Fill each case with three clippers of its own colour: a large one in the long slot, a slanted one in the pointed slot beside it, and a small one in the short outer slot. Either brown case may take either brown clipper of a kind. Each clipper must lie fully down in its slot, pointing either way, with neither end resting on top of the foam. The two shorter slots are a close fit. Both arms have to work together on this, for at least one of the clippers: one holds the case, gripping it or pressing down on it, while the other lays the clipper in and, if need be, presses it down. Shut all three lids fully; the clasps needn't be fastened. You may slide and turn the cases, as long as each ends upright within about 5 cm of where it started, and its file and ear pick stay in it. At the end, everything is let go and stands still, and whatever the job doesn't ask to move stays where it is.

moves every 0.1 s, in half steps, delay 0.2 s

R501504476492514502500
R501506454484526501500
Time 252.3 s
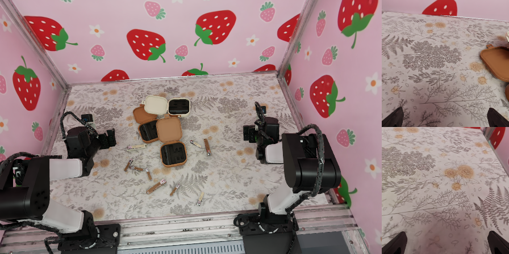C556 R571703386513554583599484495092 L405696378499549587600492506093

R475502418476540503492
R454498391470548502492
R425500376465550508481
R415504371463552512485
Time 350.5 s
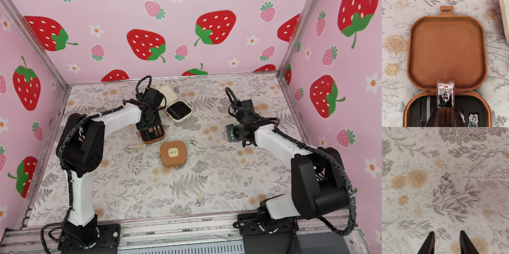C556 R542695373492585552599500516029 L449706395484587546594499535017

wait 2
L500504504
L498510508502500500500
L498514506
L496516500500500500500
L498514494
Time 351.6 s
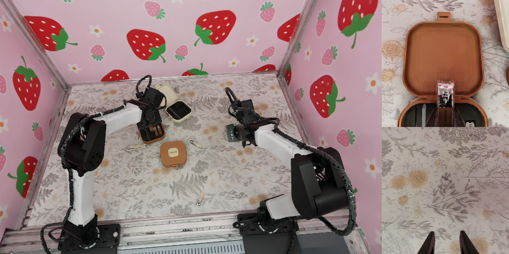C556 R542695373492585552599500516029 L449707398484586548594498535017

L497516484494502504500
L497516484494502504500
L497514486494502502500
L497514486
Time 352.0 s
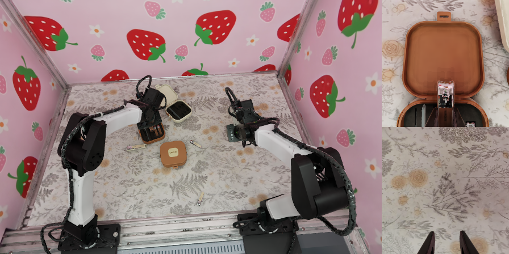C556 R542695373492585552599500516029 L449707398484586548593498535017

L497510490
L500506494
L500502496
L502502496
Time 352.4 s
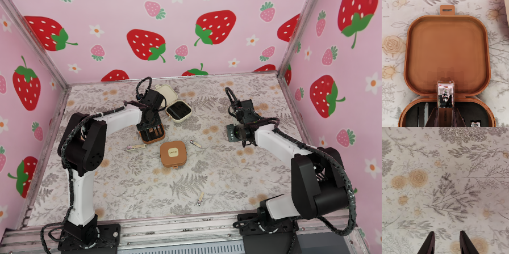C556 R542695373492585552599500516029 L449709396483587546593499536017

L502502496
hold
L496502498
L494502498
L494502496
L492502494
L496502492
L501502488
L501500484
L503500482
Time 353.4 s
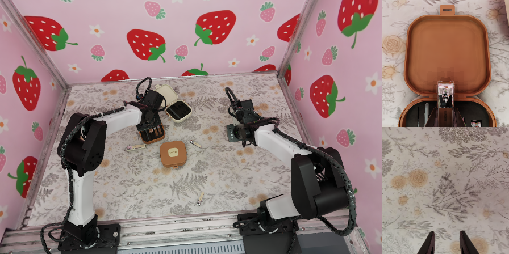C556 R542695373492585552599500516029 L449709396483587547594499535017

L501500478
L501500476
L501500474
L503500474
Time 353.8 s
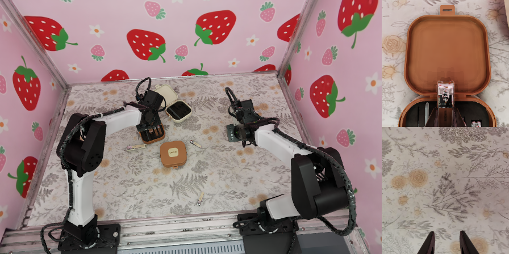C556 R542695373492585552599500516029 L449709396484587547594498535017

L505494476
L505494476
L505494474
L505492476
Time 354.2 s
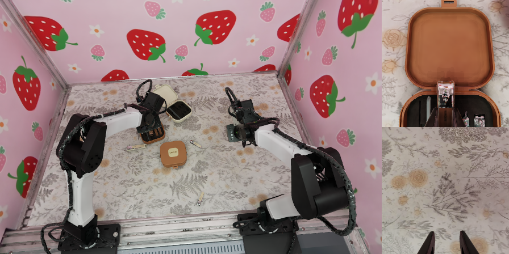C556 R542695373492585552599500516029 L449710394483587547594500535017

L505492476
L507494474
L509494474
L509494474
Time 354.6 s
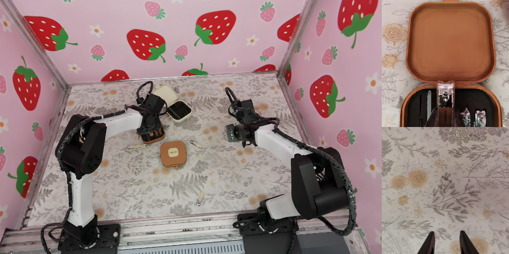C556 R542695373492585552599500516029 L449710392483587547594500535017

L509492474
L509494474
L509492478
L507492484
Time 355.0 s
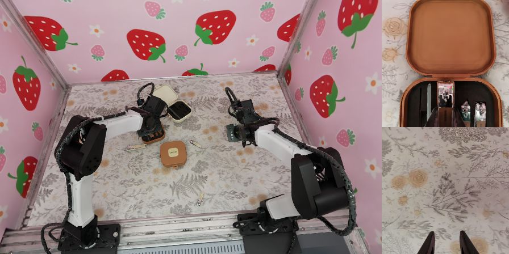C556 R542695373492585552599500516029 L450710390483587547594500535017

L505492486
L505492486
L505492486
L505492490
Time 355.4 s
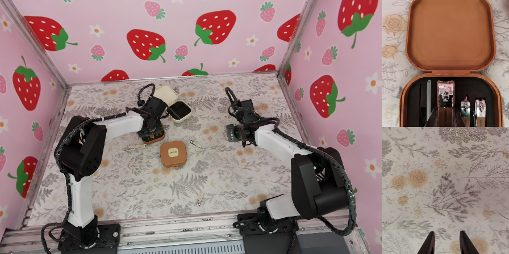C556 R542695373492585552599500516029 L450710389483587546594500535017

L504492496
L502490500
L500490504
L500490504
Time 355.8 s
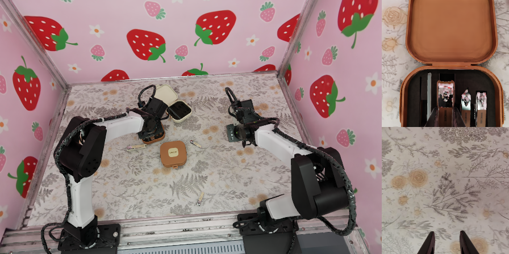C556 R542695373492585552599500516029 L451710387483588545594500535017

L500490506
L500490508
L502492508
L500494508
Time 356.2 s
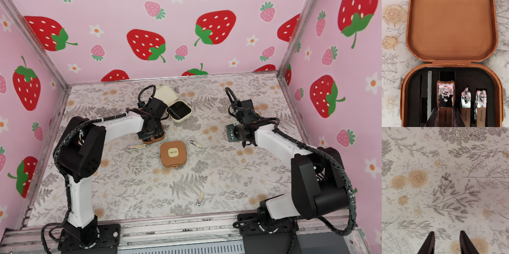C556 R542695373492585552599500516029 L451710386483588544594500535017

L500496508
L500496508
L502496506
L502496506504500500514
L502496506504500500506
L500494504
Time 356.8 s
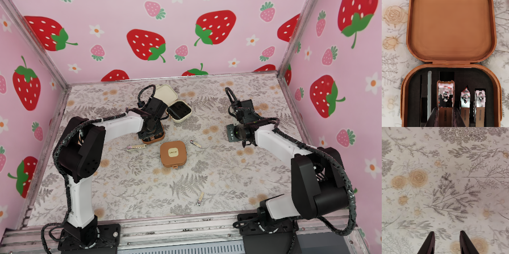C556 R542695373492585552599500516029 L451710387483588545594500535019

L498496498
L496494494498500504500
L494494492
L495486486492502504500
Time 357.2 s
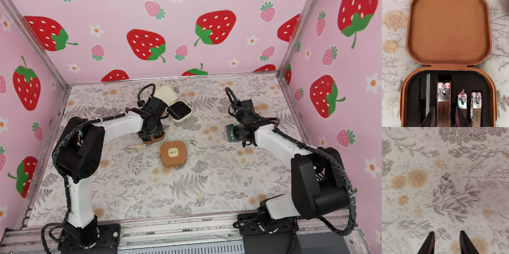C556 R542695373492585552599500516029 L451709387484587546594499535023

L497476482488504503500
L488460491478508501500
L480448501470512496500
L454454529459512490500
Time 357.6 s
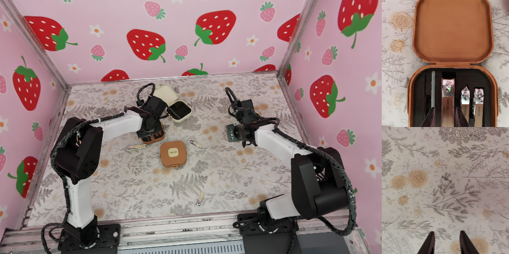C556 R542695373492585552599500516029 L450707386482588545594501535023

L421472548449510485500
L404520577451504487500
L401572583455500489500
L433608546454506493500
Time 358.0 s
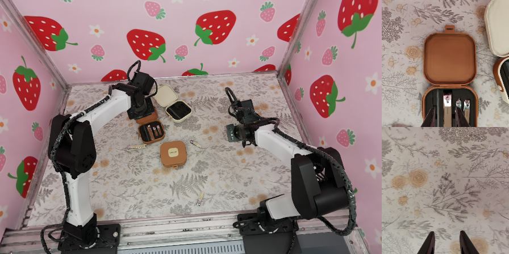C556 R542695373492585552599500516029 L443690399490591540594496535023

L465612512458510494500
L493588484466512494500
L513562477478512495500
L513542481484508495500
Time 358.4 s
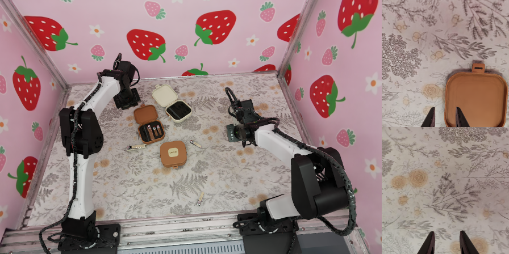C556 R542695373492585552599500516029 L428699412490596528592498539023

L511538485486506495500
L511538485488506497500
L509538484488504497500
L509538484488504497500
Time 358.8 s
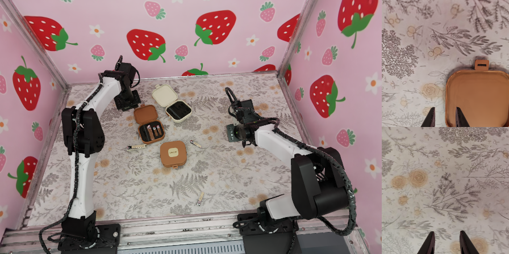C556 R542695373492585552599500516029 L429702411492597524593498537023

L509536484488504497500
L509536486488504497500
L507532486488504499500
L505526488490502499500
L502508494
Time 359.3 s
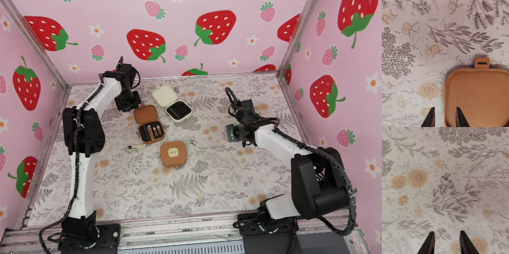C556 R542695373492585552599500516029 L430704411494597522593498536023

L502494500
L500488504
L500488506
L500488508
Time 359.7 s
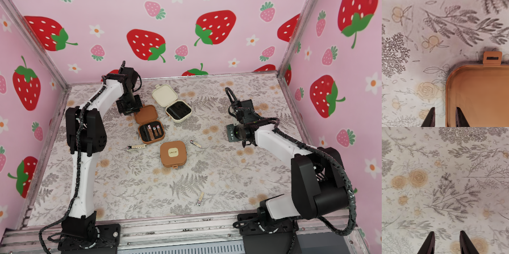C556 R542695373492585552599500516029 L430708409494598517594500535023

L500488508
L500492506
L500496500
hold
hold
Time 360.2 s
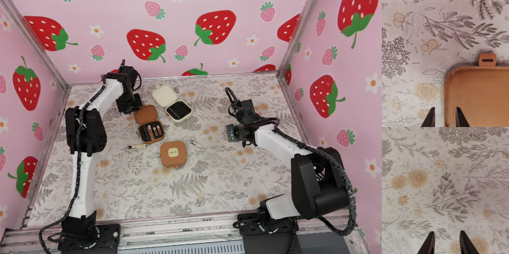C556 R542695373492585552599500516029 L430707410494598518594499535023

L500508500502500500500
L502516502
L502524496
L502524494500500500500
L502522494
L502512502
L502506504
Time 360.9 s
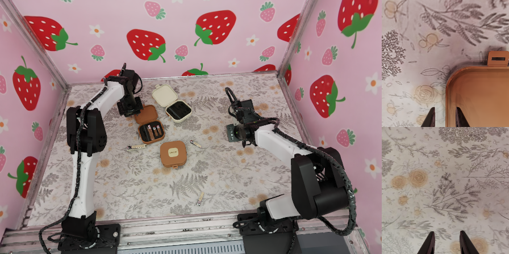C556 R542695373492585552599500516029 L430711408494598516594500535023

L502504504
hold
hold
hold
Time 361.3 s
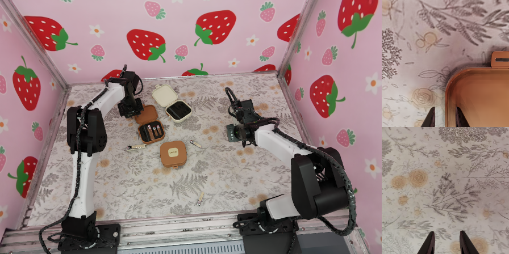C556 R542695373492585552599500516029 L430713408494598517594500535023

hold
hold
hold
hold
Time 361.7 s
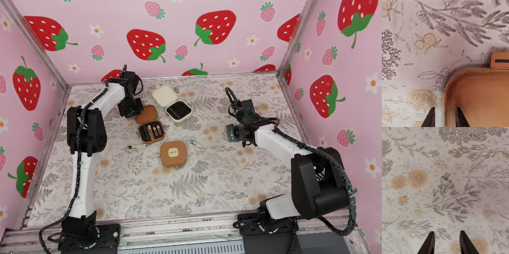C556 R542695373492585552599500516029 L430713408494598517594500535023

hold
hold
L500498500500500500495
L500498500500500500495
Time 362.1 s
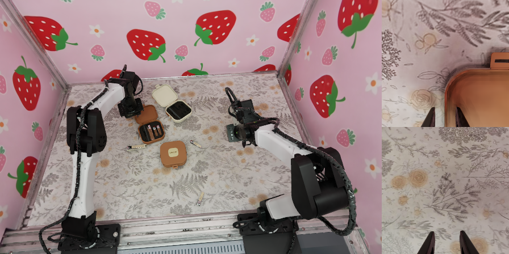C556 R542695373492585552599500516029 L430713409494598518594499535023

L498498498500500500492
L498498498500500500492
L496498498500500502493
L496498498500500502495
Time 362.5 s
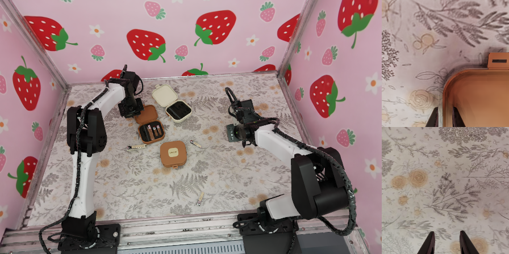C556 R542695373492585552599500516029 L431713409494598518594499534015

L495484516514498505495
L494468534528498508495
L496452544545496511500
L495436554559496515500
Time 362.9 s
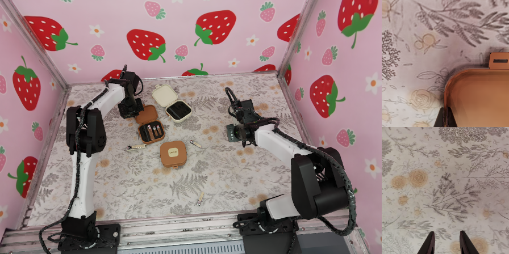C556 R542695373492585552599500516029 L430713409494598520594499534003

L495428552571494520500
L497422552577494522500
L499422546581492523506
L502422542581492521500
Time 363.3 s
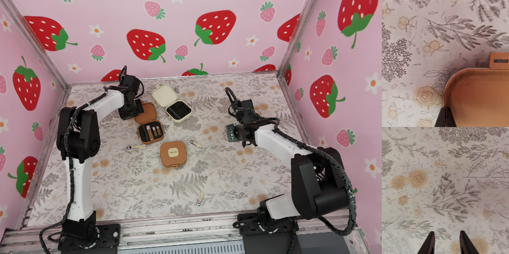C556 R542695373492585552599500516029 L430709408486592538594500534003

L505448516565498518500
L510472495549502517500
L510474495547502517500
L510476501547502519500
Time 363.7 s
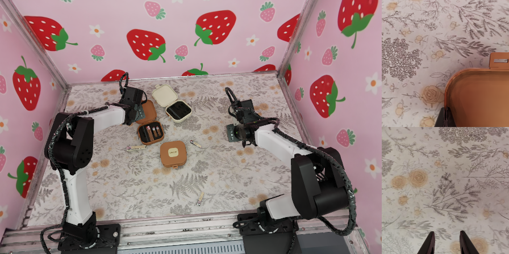C556 R542695373492585552599500516029 L430706407478578559594500535003

L506478508539500514500
L505482512531500512500
L505486514522500507500
L503488514516500505500
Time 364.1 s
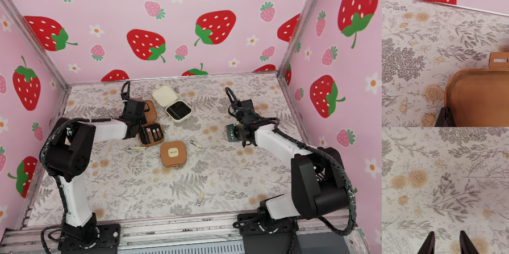C556 R542695373492585552599500516029 L431703404473561575594500534003

L501492514510500503500
L501492514508500502500
L501492514508500502500
L501492514508500502500
